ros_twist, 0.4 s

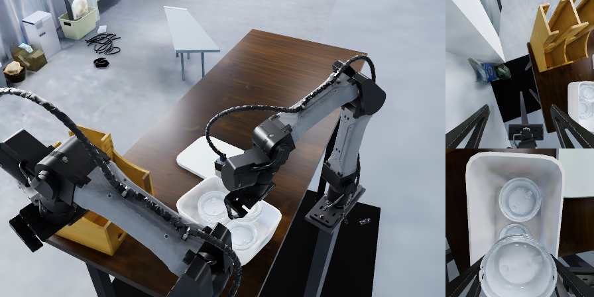R 146 -50 125, 32 3 -95, 2 -100 -2, 89. L 277 354 328, 49 0 -87, 1 -100 1, 93. Camera -280 537 939, 49 -58 -65, -77 -64 0

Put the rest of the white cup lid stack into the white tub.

right_twist: {linear: {x: -0.004, y: 0.007, z: -0.111}, angular: {x: 0.01, y: 0.01, z: 0.00}}
right_gripper: {position: 0.083}
left_twist: {linear: {x: 0.000, y: 0.000, z: 0.000}, angular: {x: 0.00, y: 0.00, z: 0.00}}
left_gripper: {position: 0.093}
